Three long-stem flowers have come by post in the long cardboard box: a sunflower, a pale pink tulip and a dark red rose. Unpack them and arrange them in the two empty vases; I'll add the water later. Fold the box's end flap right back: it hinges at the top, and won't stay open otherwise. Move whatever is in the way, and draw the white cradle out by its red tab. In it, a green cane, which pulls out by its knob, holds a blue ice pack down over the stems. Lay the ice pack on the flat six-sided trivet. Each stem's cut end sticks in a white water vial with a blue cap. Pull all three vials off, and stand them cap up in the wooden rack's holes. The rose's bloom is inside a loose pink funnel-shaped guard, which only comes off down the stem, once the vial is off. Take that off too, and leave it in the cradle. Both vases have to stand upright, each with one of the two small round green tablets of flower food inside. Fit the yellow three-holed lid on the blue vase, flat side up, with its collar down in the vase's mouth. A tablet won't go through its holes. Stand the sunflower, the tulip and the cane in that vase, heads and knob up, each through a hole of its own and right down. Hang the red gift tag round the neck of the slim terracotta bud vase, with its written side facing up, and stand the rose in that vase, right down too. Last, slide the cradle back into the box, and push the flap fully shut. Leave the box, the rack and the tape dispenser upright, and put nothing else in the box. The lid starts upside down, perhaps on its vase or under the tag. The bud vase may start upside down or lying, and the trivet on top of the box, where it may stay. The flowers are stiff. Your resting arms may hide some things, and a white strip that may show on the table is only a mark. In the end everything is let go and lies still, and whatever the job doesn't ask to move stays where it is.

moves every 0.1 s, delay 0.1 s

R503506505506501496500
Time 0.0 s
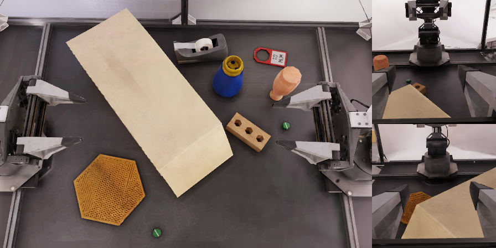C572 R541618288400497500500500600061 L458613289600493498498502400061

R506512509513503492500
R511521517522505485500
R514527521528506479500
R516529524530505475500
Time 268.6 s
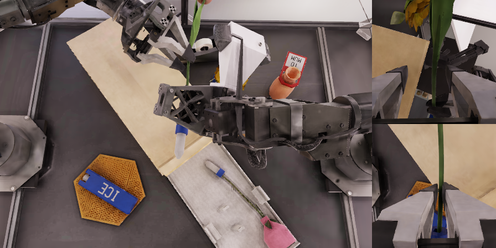C572 R502620295459581542588547496004 L503620318581543459543410490037

L505487491501502496500
L502485493501501496500
L501486494502501496500
L500487496501501497500
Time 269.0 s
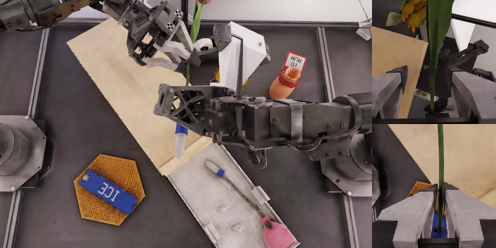C572 R502620295459581542588547496004 L505621317581542459542410490037

L499488496501501497500
L499488496501501497500
L499488495501501497500
L499487495501501497500
L499488494501501497500
L499487495501501497500
L499488494501502497500
L498487495501501497500
L499488494501501497500
L499488495501501497500
L499488495501501497500
L499488495501501497500
L499488495501501497500
L498488495501502497500
L498487495501501497500
L499488495501501497500
L499488496501501497500
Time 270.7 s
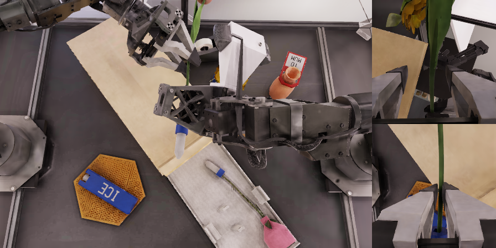C572 R502620295459581542588547496004 L505621317581542459542410490037

L499488496501501497500
L499481495501501497500
L500475494501501497500
L500476493502501497500
L499480494502501496500
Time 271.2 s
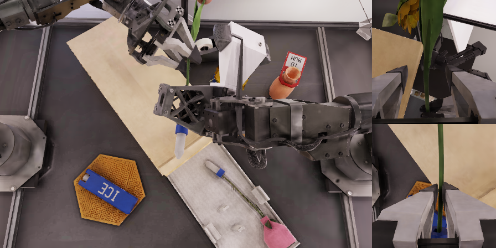C572 R502620295459581542588547496004 L506618317581542459543410491037

L499488494502501497500
L498492495502501497500
L498492494502501497500
L498492494501502497500
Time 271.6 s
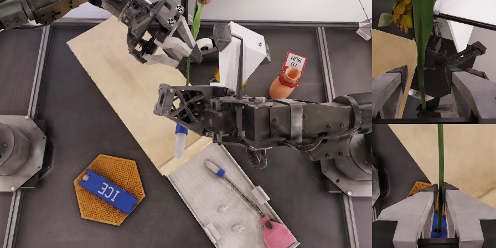C572 R502620295459581542588547496004 L506618317581542460542410490037

L498491493501502497500
L498492494
L498491494
L498491494
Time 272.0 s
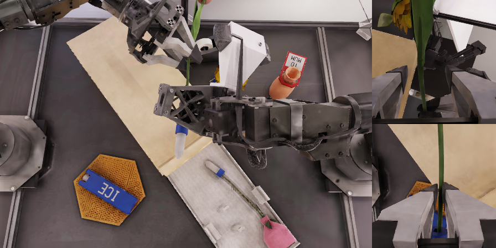C572 R502620295459581542588547496004 L506618317581542459541409490037

L498491494
L498491494
L498491494
L498493495
L499496496
L499498498
hold
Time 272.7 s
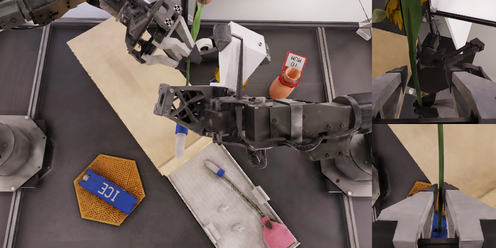C572 R502620295459581542588547496004 L505616316582540459539409489037

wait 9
L501507503
L501513506
L501513506499499501500
L501511508499498502500
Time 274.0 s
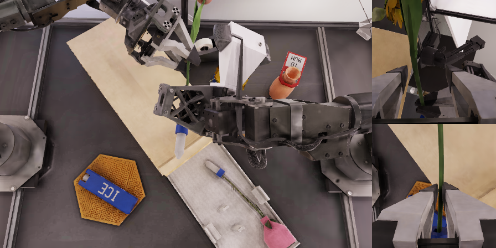C572 R502620295459581542588547496004 L505617315581540458538409488037

L501508508
L501506507
L501506505
L501505503
L501505503
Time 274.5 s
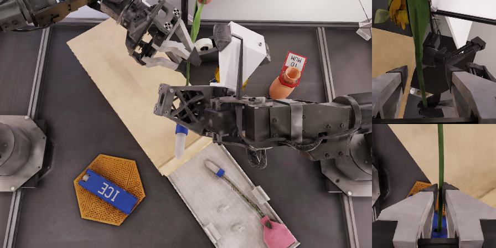C572 R502620295459581542588547496004 L506618316582540459539409488037

L501505502
L501504503
L501504502
L501505502
L501504502
L501505502
L501505502
L500504502
L501505502
L501504502
L501504502
L500504502
L500504502
L501504502
L501504501
L501504501
L500503502
L500503501
L500502501
hold
L500502501
hold
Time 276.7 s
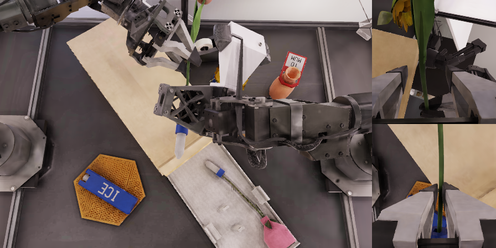C572 R502620295459581542588547496004 L506619316582541459540409489037

L500502501
hold
L500502501
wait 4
L501502501500500500463
L500501501500500500463
L500500501500500499478
hold
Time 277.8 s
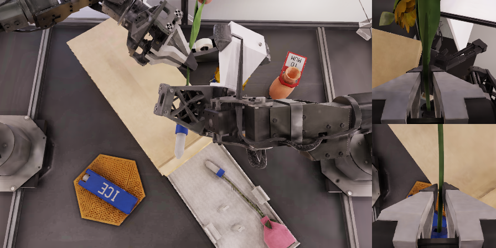C572 R502620295459581542588547496004 L506619316581541459540409489004

hold
hold
hold
hold
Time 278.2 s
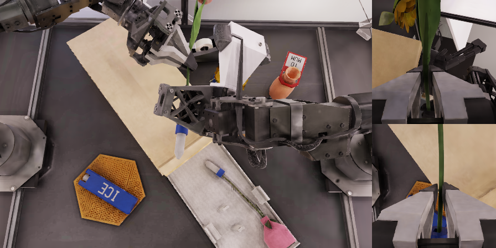C572 R502620295459581542588547496004 L506619316582541459540409489004

hold
hold
R500500500500500500533
R500500499500500500533
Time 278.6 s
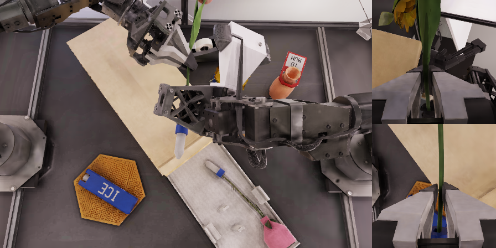C572 R502620295459581542588547496008 L506619316582540459539409489004

R499500500500500500524
R500501500500500499506
hold
hold
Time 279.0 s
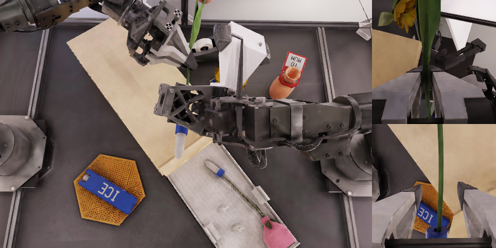C572 R502620295459581542588547496036 L506619316582540459539409489004

hold
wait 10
R506489493 L497491501507502498498
R511477488 L494482503514503495498
R528467491497506504500 L490464506525505490498
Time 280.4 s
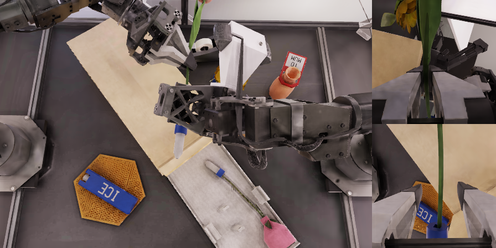C572 R503618293461582542589545495036 L505619317581542460539409483004

R543460499494512508500 L487448509533506486498
R558465520489522513500 L488443511538507484498
R566479535486529514500 L490444512540507483498
R564490548484533515500 L496450514541507483498
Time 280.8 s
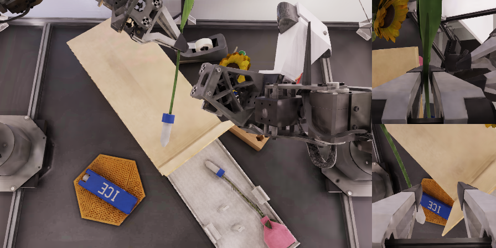C572 R517607294458581542581554476036 L502605319585542468522417449004

R559494552484535515500 L501454516540507483498
R545499556483535515500 L508460518540506483498
R534502558483534515500 L513464520539506483498
R518507563482535515500 L521472523539506483498
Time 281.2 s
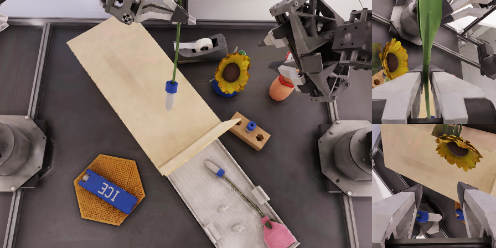C572 R537602315459580543544559432036 L503589325591536480498454411004

R507509566482535515500 L527479525538506484498
R496511566483533514500 L533482526538506484498
R489510565484531514500 L538483525538507483498
R488507550487524512500 L540485523535506483498
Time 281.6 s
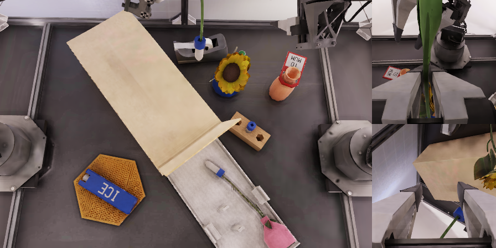C572 R538604335462582543506549413036 L512585332595527485485498401004

R490505537490518509500 L540486521532506484498
R494503519494509505500 L531486513524505487498
R496503508497504502500 L522483507518504489498
R498502503 L512485500509502493498
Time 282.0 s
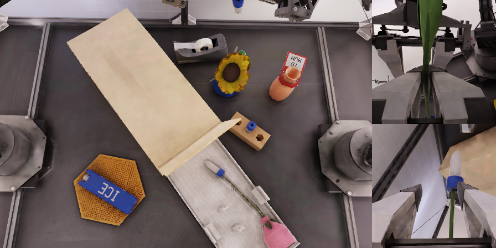C572 R536605347462582542485540409036 L524583340598517486481536409004

R499502502 L506488497504501496498
R499502501 L504499499500500499498
R499502501 L505509502498500501498
R499502501 L504507501
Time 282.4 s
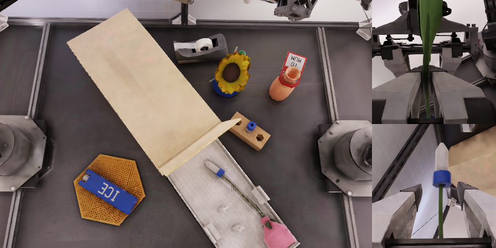C572 R536604347462582542484539409036 L526583341598515486481541411004

R499502501 L503502499
R499502501 L501499498
R499502501 L501499498
R499502501 L501498498
R499502501 L501499498
R499502501 L501497498
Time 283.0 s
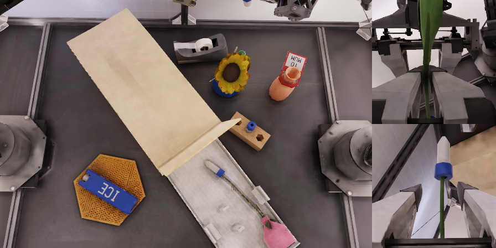C572 R536604347462582542484539409036 L527584341598515486481540410004

L501497498
R499502501 L501498498
L501498498
L500496498
L500497498
L500497498
R497511504 L500497498
R494521507498501500500 L500497498
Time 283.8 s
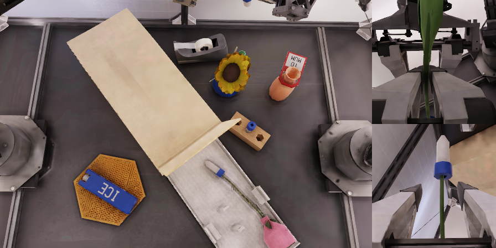C572 R535605347462582542483539409036 L527584341598516486481540410004

R493528508497501499500 L500497498
R493529508497501499500 L500496498
R494527508 L500497498
R494525507 L500496498
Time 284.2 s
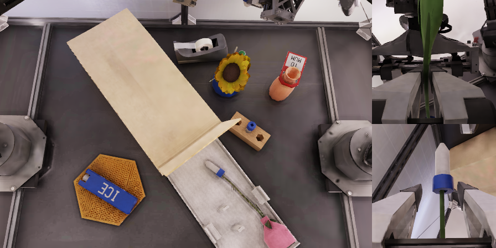C572 R532613351462583541482537409036 L527584341598516486481540410004

R498518504499500498500 L500497498
R501512501 L500497498
R503507499 L500496498
R503506499 L500496498
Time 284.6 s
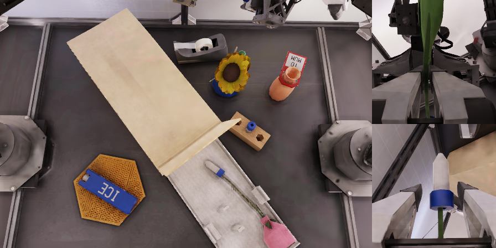C572 R531617352462583541482537409036 L527584341598516486481540410004

R502501500 L500496498
R501498501501500500500 L500497498
R501498501 L500496498
L500496498
L500497498
R501498500 L500497498
L500497498
L500497498
L500497498
L500497498
L500497498
L500497498
L500497498
L500497498
L501498498
R500499499500500500465 L500497498
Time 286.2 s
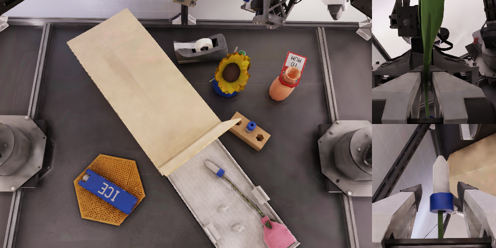C572 R531617352463583541482537409036 L527584341598515486481540410004

R500499499500500500465 L500498498
R500499499500500500479 L500497498
R500499499500500500479 L500497498
R500499500500500500480 L500498498
L501499498
L500497499
L500497499
L500498498
hold
L500498499
L500497498
L500497498
L500498499
L500497499
L500498499
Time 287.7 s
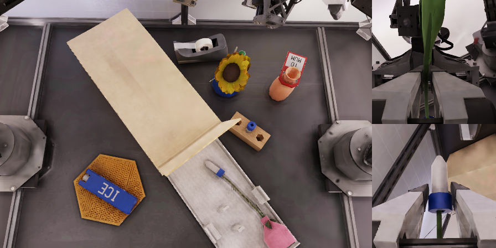C572 R531617352463583541482537409022 L527584341598515486481540410004

L500498499
L500498498
L500498498
L500498498
R502505501 L500498498
R504508502500500501490 L500497498
R505514504 L500498499
R506521506
R506528508 L500498498
R506532508498500497490 L500498498
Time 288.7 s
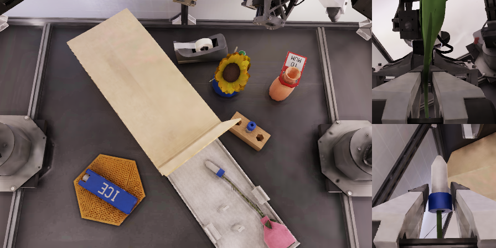C572 R531620353460582542481538409022 L527584341598515486481540410004

R507530508498500497490
R507528507498500497490
R505522505
R504516504
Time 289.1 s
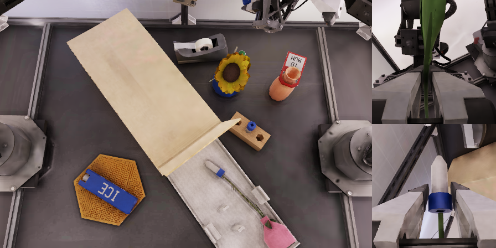C572 R533625356461582542481537409022 L527584341598515486481540410004

R503512502 L500498500
R503512501 L499498500
R503512501 L499498500
R503511501
R503511501
R503512500
R503512500 L499498501
R503512500
R503512501
R503512501
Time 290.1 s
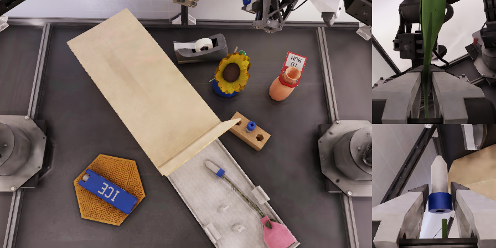C572 R533626356461582542481537409022 L527584341598515486481540410004

R502509501
R502508500
R502508500
R502506500
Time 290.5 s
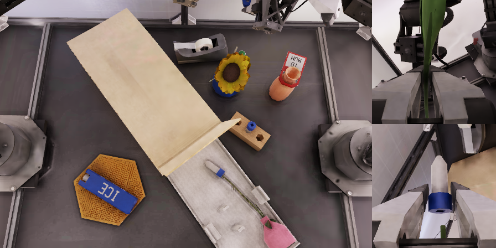C572 R533627356462583541482537409022 L527584341598515486481540410004

R501505500
R501505500
R501504501
R502505500
R501504500
R501504500
R501504500
R501504500
R501504500
R501503500
R501503500
R500502500
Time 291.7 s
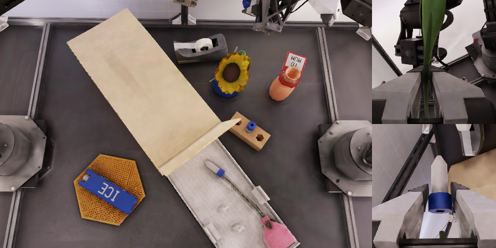C572 R534628356462583541482536409022 L527584341598515486481540410004

hold
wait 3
R508506503
R516513505
R537512501
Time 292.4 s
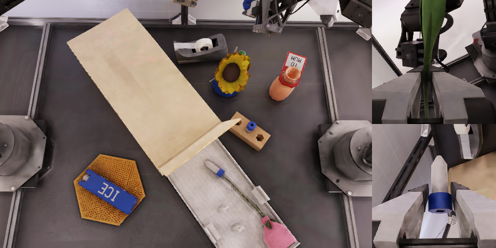C572 R535631357463584540483536408022 L527584341598515486481540410004

R553506496500500502490
R538514475495496504490
R516527457491492505490
R493536442488488505490
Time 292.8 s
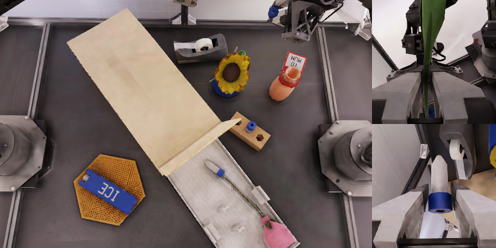C572 R549638351460585534486531406022 L527584341598515486481540410004

R483538439487487505490
R480539438486487505490
R481539438486488504490
R482539439487488504490
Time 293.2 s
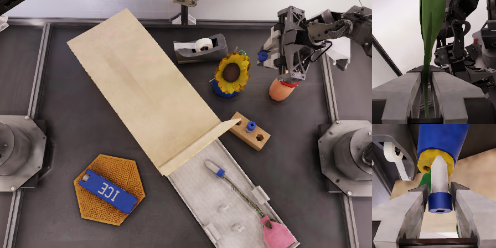C572 R544650333452586517498518402022 L527584341598515486481540410004

R482540440487488504490
R485541449488490503490
R488541458490492502490
R493537474493496501490
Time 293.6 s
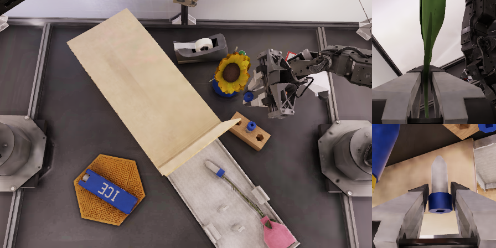C572 R537665312446584496514504401022 L527584341598515486481540410004

R496532486495499501490
R499519493497501500490
R500510495
R500504496
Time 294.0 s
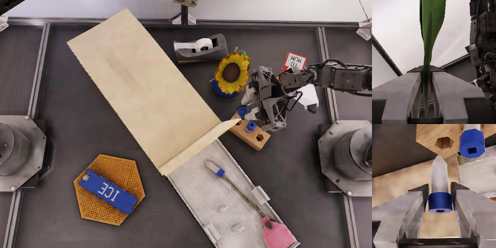C572 R536672310445584493515502401022 L527584341598515486481540410004

R501503495
R501503495
R501503496
R501503496
R501503496
R501503496
R501503496
R500501497
R500501497
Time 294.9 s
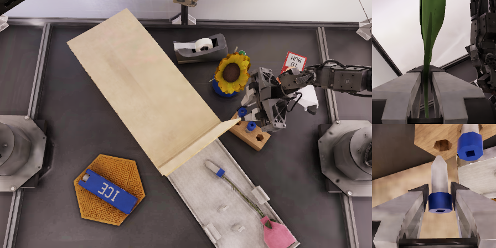C572 R536672309446584493514501401022 L527584341598515486481540410004

R500501498
hold
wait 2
R499502500499504499490
R499505501499507499490
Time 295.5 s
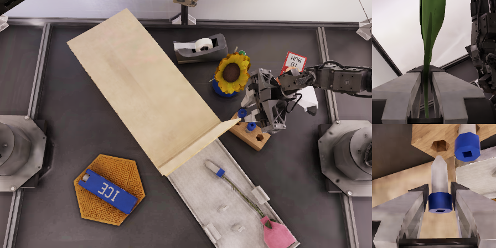C572 R536673309446584493513500401022 L527584341598515486481540410004

R499506500500508499490
R499505500500508499490
R499503500500505499490
hold
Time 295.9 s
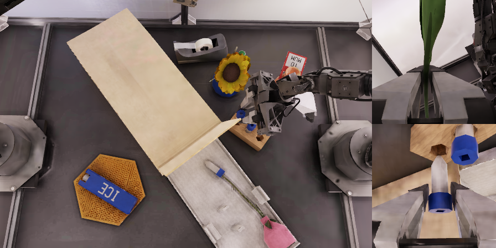C572 R536674309446584497504499400022 L527584341598515486481540410004

hold
hold
hold
hold
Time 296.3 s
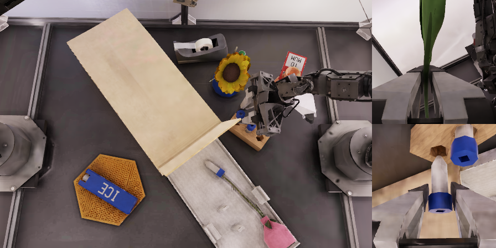C572 R536675309447585497503499400022 L527584341598515486481540410004

R501505501
R501510501
R502513500
R501513500
